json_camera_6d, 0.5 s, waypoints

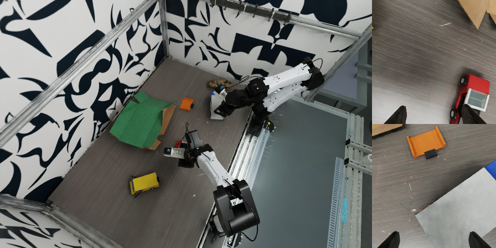R 182 -90 1007, -52 9 85, 61 -66 44, 74. L -28 160 910, -46 24 86, 11 -94 32, 63. Camera 944, 0 -50 -87
{"right": {"position": [0.182, -0.090, 1.007], "rotation": [-0.600, -0.749, -0.282, 0.610, -0.656, 0.445], "gripper": 0.074}, "left": {"position": [-0.028, 0.160, 0.910], "rotation": [-0.883, -0.235, -0.407, 0.106, -0.943, 0.316], "gripper": 0.063}}

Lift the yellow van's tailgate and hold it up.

{"right": {"position": [0.164, -0.035, 0.982], "rotation": [-0.509, -0.748, -0.425, 0.597, -0.663, 0.452], "gripper": 0.075}, "left": {"position": [-0.044, 0.171, 0.891], "rotation": [-0.799, -0.083, -0.596, -0.016, -0.987, 0.160], "gripper": 0.057}}
